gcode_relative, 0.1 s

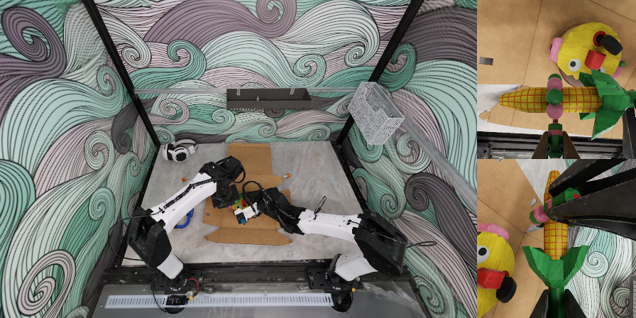R 286 38 161, 63 67 -40, 32 24 92, 14. L 241 106 168, 9 -13 -99, 26 -96 15, 12. Camera -128 62 890, 65 0 -76, -1 -100 -1

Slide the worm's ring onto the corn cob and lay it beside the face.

T1 G91 G1 X0.0 Y0.0 Z0.0 A0.0 B0.0 C0.0 S0.0
T2 G91 G1 X-0.1 Y-0.5 Z0.1 A0.0 B0.0 C0.0 S0.0
